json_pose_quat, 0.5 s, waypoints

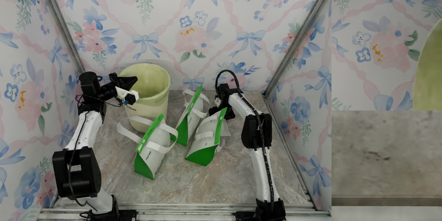R 531 -223 14, 14 1 -99, 10 -100 0, 91. L 451 222 381, 62 -78 0, -8 -6 -100, 0. Camera -143 84 899, 64 1 -77, 1 -100 0
{"right": {"position": [0.531, -0.223, 0.014], "rotation": [0.004, -0.996, -0.050, -0.072], "gripper": 0.091}, "left": {"position": [0.451, 0.222, 0.381], "rotation": [0.200, -0.265, 0.657, -0.677], "gripper": 0.000}}

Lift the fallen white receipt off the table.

{"right": {"position": [0.533, -0.223, 0.009], "rotation": [0.004, -0.996, -0.051, -0.076], "gripper": 0.092}, "left": {"position": [0.451, 0.222, 0.382]}}
